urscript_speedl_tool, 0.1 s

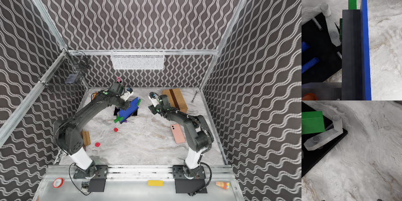R 11 761 542, -53 59 62, 77 2 64, 46. L -160 690 493, 32 87 39, 81 -4 -58, 22. Camera 883, 0 79 62, 100 -1 0

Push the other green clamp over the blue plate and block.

speedl(in_tool([-0.010, -0.005, 0.000, 0.02, -0.01, -0.03]), a=5) # right
rq_move(129) # right
speedl(in_tool([0.005, -0.007, 0.003, 0.04, 0.01, -0.05]), a=5) # left
rq_move(226) # left
